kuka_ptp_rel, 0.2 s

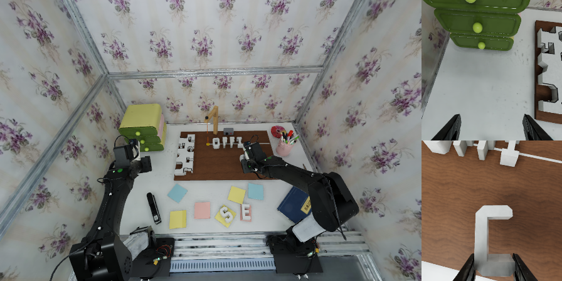R joints 26 91 54 -19 8 11, 358 -153 87, 56 11 -82, 21 -98 1, 37. L joints 11 65 51 -31 2 2, 323 361 186, 70 10 -71, 14 -99 0, 68. Camera -124 35 866, 64 0 -77, -2 -100 -2

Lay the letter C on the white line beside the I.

R: PTP_REL {A1 -2.25, A2 4.06, A3 4.59, A4 -0.39, A5 -0.14, A6 -0.29}
R: GRIP(31.1)
L: GRIP(68.4)
